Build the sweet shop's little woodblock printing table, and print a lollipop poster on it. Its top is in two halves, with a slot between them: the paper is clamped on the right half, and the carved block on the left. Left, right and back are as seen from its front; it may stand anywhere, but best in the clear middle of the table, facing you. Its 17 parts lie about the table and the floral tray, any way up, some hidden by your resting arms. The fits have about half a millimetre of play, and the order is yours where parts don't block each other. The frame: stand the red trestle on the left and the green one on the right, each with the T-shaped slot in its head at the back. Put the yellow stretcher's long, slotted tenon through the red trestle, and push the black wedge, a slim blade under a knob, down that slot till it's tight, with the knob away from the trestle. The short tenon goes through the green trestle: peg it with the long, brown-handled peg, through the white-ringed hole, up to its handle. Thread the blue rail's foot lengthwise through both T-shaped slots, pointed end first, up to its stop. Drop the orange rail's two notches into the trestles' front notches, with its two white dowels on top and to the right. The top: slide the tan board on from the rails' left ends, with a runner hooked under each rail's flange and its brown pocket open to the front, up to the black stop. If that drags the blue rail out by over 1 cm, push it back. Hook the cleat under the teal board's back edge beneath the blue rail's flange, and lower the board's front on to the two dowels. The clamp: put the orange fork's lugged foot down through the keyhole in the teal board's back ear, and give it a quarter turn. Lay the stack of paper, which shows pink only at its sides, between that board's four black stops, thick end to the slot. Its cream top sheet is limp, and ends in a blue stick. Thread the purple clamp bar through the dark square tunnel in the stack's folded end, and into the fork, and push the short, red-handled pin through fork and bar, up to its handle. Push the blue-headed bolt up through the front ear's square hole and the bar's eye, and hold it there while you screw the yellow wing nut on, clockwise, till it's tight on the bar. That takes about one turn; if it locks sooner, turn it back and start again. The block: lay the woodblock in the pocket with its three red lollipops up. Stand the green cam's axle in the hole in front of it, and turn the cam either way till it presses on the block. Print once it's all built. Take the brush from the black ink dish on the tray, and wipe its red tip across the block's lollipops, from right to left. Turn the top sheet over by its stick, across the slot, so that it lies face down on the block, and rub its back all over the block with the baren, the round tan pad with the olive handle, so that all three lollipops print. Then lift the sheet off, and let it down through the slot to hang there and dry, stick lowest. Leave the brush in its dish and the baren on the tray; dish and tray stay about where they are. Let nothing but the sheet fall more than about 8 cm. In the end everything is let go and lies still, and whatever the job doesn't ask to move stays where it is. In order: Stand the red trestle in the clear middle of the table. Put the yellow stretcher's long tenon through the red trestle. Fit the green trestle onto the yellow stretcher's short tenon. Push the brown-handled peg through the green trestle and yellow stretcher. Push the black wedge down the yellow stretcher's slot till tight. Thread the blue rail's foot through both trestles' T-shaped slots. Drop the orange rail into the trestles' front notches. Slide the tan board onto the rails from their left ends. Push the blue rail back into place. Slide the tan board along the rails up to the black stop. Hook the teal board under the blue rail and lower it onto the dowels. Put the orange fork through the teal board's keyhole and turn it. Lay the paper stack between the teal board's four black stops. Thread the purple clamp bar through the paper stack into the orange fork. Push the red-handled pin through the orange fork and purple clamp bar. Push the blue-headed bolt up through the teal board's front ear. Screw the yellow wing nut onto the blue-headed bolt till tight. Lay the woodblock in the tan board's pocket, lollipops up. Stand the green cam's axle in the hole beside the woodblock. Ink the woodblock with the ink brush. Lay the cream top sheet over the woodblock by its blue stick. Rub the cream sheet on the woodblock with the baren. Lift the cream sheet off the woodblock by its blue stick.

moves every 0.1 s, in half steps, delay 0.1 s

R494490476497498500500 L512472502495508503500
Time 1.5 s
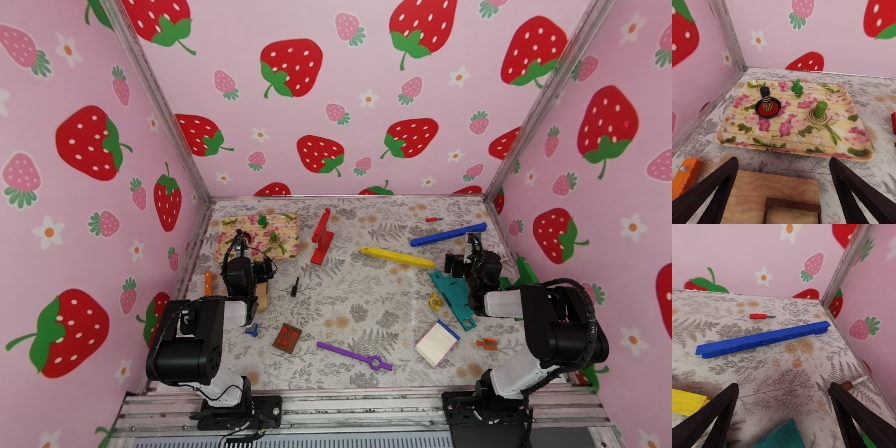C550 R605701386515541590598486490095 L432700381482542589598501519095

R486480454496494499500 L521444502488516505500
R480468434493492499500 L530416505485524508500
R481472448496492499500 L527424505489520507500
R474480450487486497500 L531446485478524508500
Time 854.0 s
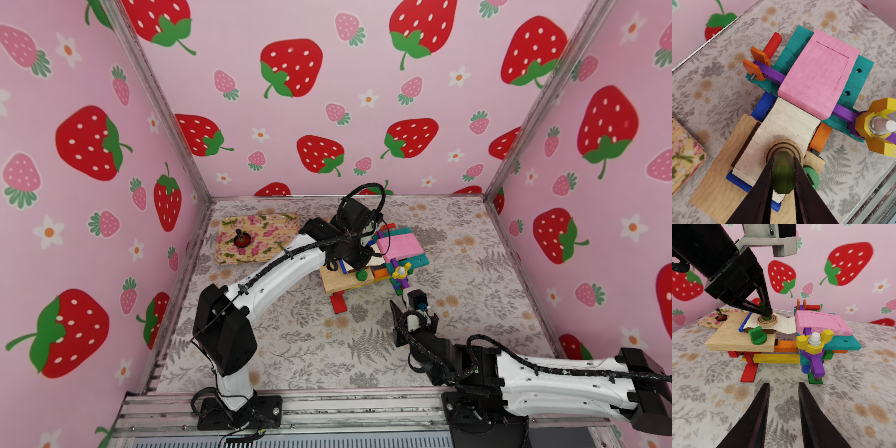C550 R539672332471526592595499530032 L519670364538584539572500431019

L438528474486496514490
L432528472486496514490
L426528469486496517490
L419528469483494520490
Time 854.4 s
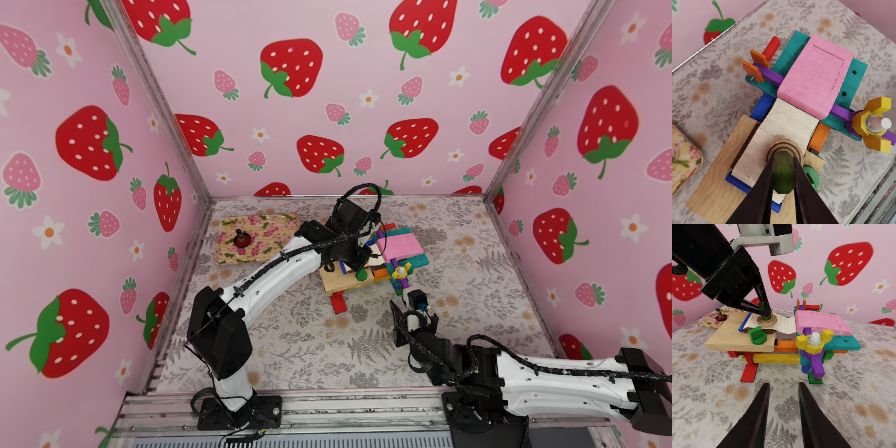C550 R539672332471526592595499530032 L518669364542582539571498429019

L424528470483494520490
L429528472482494521490
L432528472483492523490
L437526473485492521490
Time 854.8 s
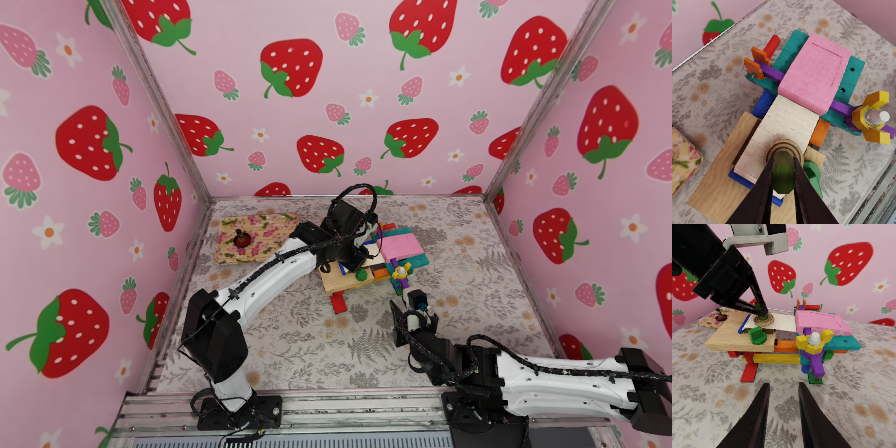C550 R539672332471526592595499530032 L517669363543581539570497428019

L443524475486492520490
L445522475486492520490
L451518477487492518490
L454514480489492517490
L454514480489492517490
L454516480489492517490
L454514480489492517490
L454514480489492517490
L454514480489492517490
L454514480489492517490
L454514480489494517490
L457516480489494517490
L457516480489494517490
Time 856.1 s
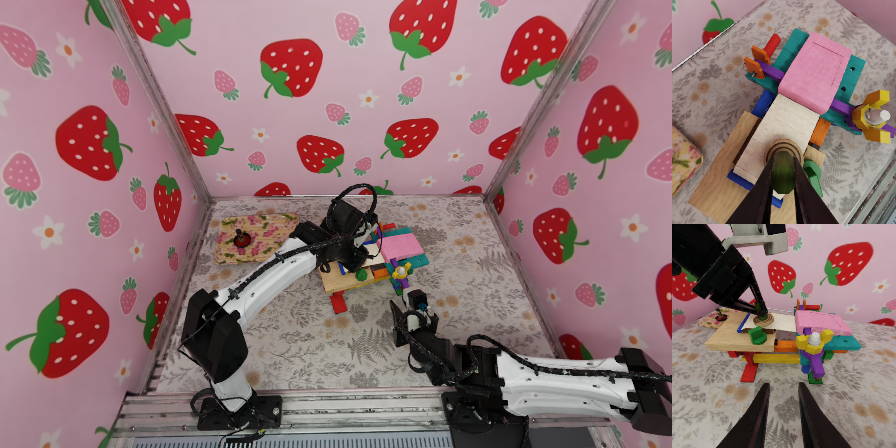C550 R539672332471526592595499530032 L517669363543582539570497429019

L459514481490494515490
L459514481490494515490
L459514481490494515490
L459514481490494515490
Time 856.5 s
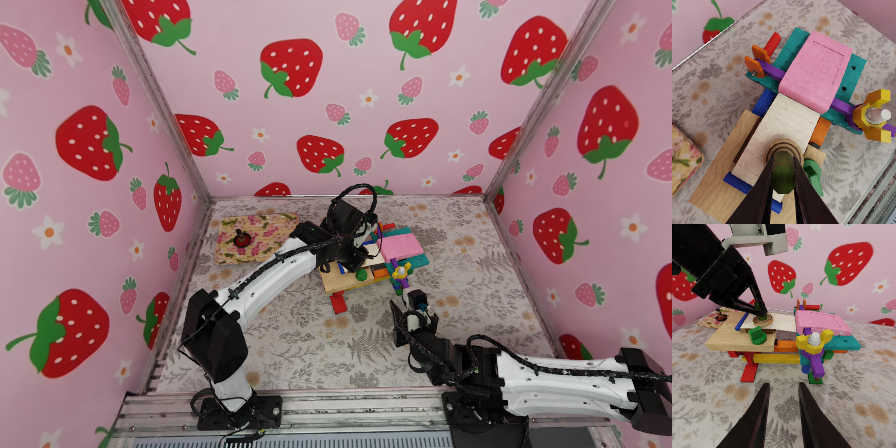C550 R539672332471526592595499530032 L517669363543582538570497429019

L459514481490494515490
L460514482490494515490
L460514482490494515490
L460514482490494515490
L460514482490494515490
L460514482490494515490
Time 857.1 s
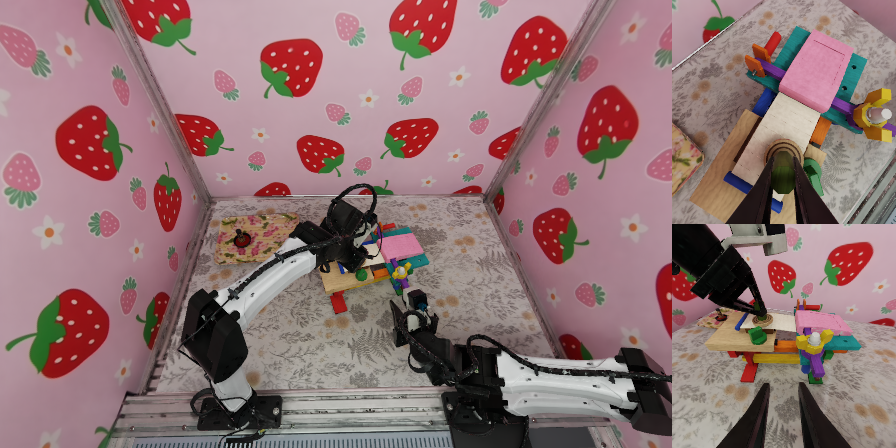C550 R539672332471526592595499530032 L517669363542582538570497429019

L461514481491494514490
L463514482490494512490
L463514482490494512490
L463514482491494514490
L464514483490496512490
L469514484491496511490
L472514487492496509490
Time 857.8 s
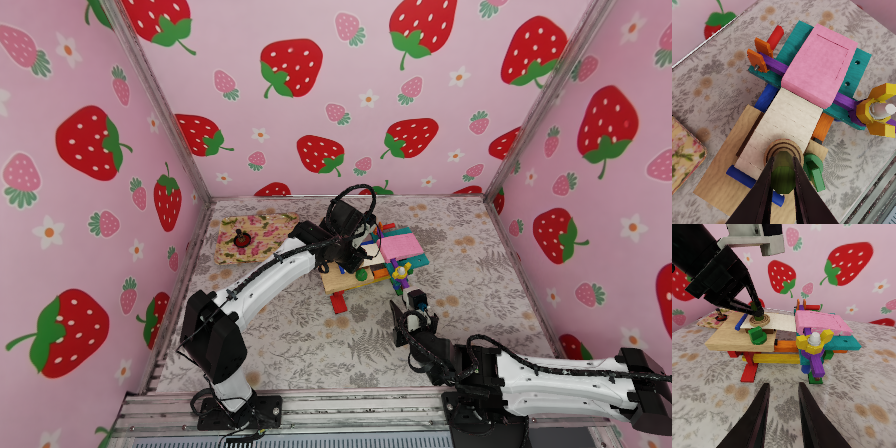C550 R539672332471526592595499530032 L515669362540584538571498430019

L478514489492496509490
L478514489494498508490
L481514489494498508490
L481514489494498508490
L481512489494498508490
L481512489494498508490
L481512489494498508490
L481514489492498506490
L481512489492498506490
L481512489492498506490
L481512489494498508490
L481512489494498508490
L481512492493496512490
L482512493493496515490
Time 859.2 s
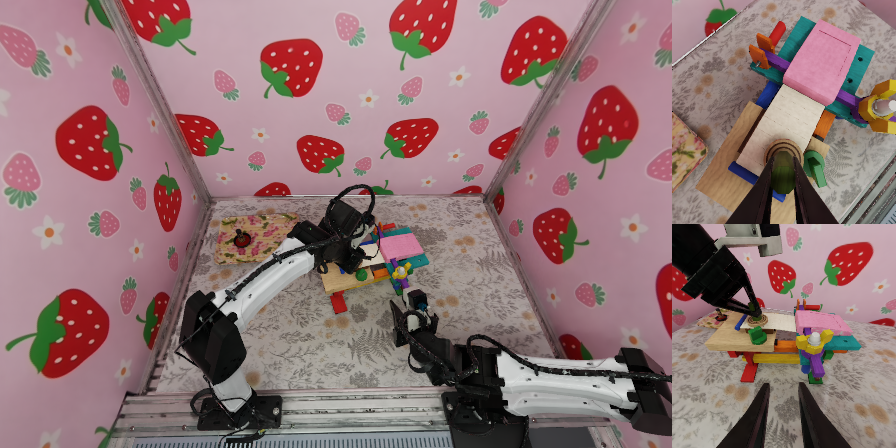C550 R539672332471526592595499530032 L514670362539584538571499430019

L482512493493496518490
L491512498494498516490
L490512499497498513490
L483514499497498510490
